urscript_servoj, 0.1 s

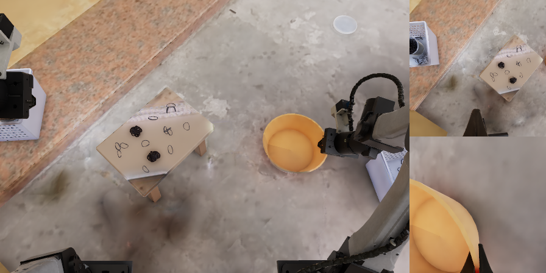R joints -22 127 52 -1 -22 -12, 352 -329 41, 35 27 -90, -6 -95 -31, 4. L joints 13 73 84 -77 10 13, 272 288 412, 43 -8 -90, -5 -100 7, 0. Camera 0 -1 862, 42 0 -91, 0 -100 0
servoj([-0.3891, 2.2128, 0.8993, -0.0126, -0.3849, -0.2182]) # right
rq_move(245) # right
servoj([0.2339, 1.2825, 1.4687, -1.3390, 0.1817, 0.2326]) # left
rq_move(255) # left

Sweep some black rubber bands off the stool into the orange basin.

servoj([-0.3502, 2.0595, 0.7939, -0.0582, -0.3602, -0.1852]) # right
rq_move(255) # right
servoj([0.2718, 1.1921, 1.2182, -1.0527, 0.3719, 0.3776]) # left
